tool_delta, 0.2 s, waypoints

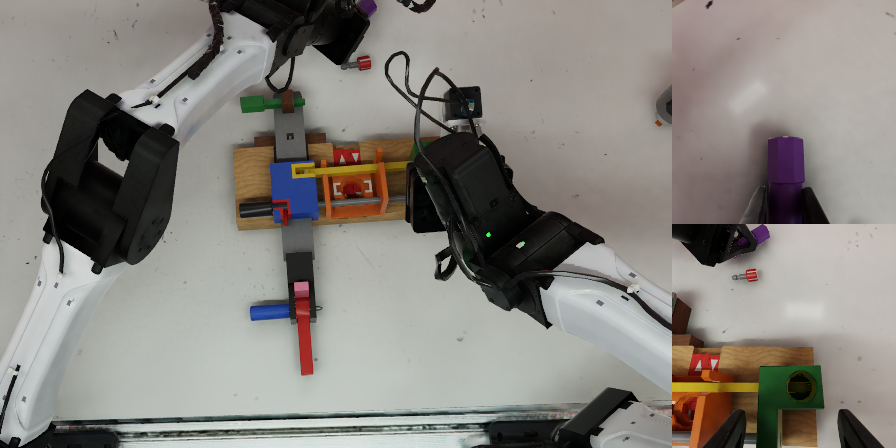R 148 754 309, -8 72 69, 99 1 11, 59. L 52 831 549, 45 74 50, 75 0 -66, 20. Camera 854, 4 95 31, 100 -4 0

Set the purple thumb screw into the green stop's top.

R517501487501499500501 L544498430497508507480
